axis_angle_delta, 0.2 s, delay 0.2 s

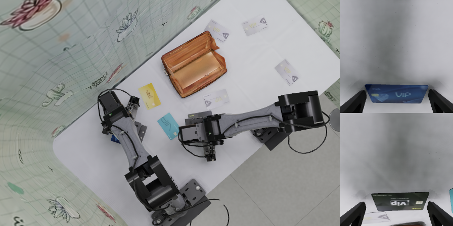R 153 -19 24, 16 -7 -99, 54 84 2, 91. L 311 209 16, -7 14 -99, -85 -53 -2, 91. Camera 173 115 1280, 7 -5 -100, -65 -76 0

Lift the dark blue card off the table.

right position: 0.1 0.6 0.1; rotation: 0.40 -0.61 0.69 2.0; gripper: 9.2
left position: 0.1 0.0 0.7; rotation: -0.05 -0.99 0.11 1.1; gripper: 9.2
